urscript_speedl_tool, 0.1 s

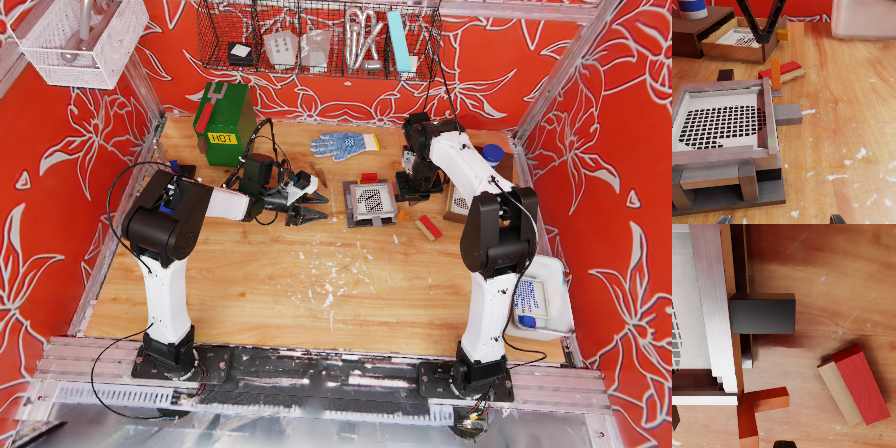R 209 758 510, -1 100 3, 99 0 10, 0. L -12 765 492, 97 26 -2, -2 0 -100, 43. Camera 857, 2 86 50, 100 -2 0

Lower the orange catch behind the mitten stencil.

speedl(in_tool([-0.003, -0.003, -0.001, 0.05, 0.01, 0.00]), a=5) # right
rq_move(255) # right
speedl(in_tool([0.000, 0.000, 0.000, 0.00, 0.00, 0.00]), a=5) # left
rq_move(134) # left
